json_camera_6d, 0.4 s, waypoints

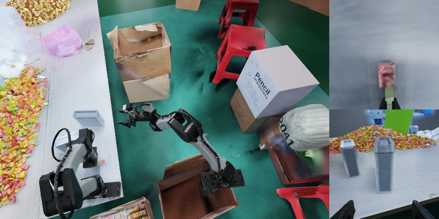R -252 42 1022, -100 2 4, 1 -84 54, 70. L -383 284 967, -14 55 82, -20 -83 52, 7. Camera 990, -2 -52 -86
{"right": {"position": [-0.252, 0.042, 1.022], "rotation": [-0.048, -0.536, -0.843, 0.005, -0.844, 0.536], "gripper": 0.070}, "left": {"position": [-0.383, 0.284, 0.967], "rotation": [-0.969, 0.093, -0.230, -0.203, -0.831, 0.519], "gripper": 0.007}}

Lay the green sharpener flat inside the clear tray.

{"right": {"position": [-0.251, 0.043, 1.023], "rotation": [-0.050, -0.538, -0.842, 0.009, -0.843, 0.538], "gripper": 0.070}, "left": {"position": [-0.380, 0.290, 0.958], "rotation": [-0.973, 0.078, -0.218, -0.199, -0.766, 0.612], "gripper": 0.004}}
